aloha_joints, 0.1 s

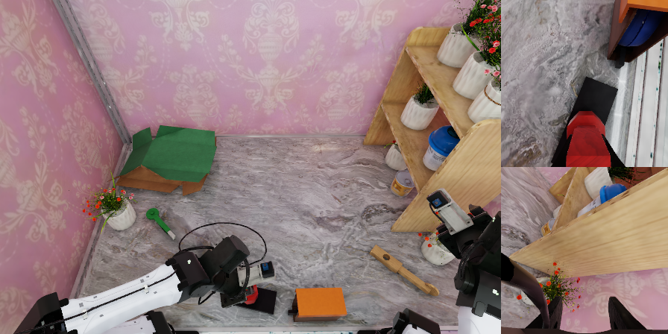R joints -29 33 53 -44 -5 -61, 212 -403 305, 83 -38 -42, 12 -60 79, 46. L joints -55 61 37 -36 12 21, 119 74 93, 10 -52 -85, -98 -18 0, 22. Camera -117 69 891, 62 0 -78, 0 -100 0
[-0.961, 1.072, 0.643, -0.627, 0.203, 0.374, 0.24, -0.511, 0.582, 0.932, -0.770, -0.083, -1.063, 0.50]

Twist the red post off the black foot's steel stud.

[-1.068, 1.059, 0.592, -0.670, 0.024, 0.071, 0.09, -0.511, 0.582, 0.932, -0.770, -0.083, -1.063, 0.49]
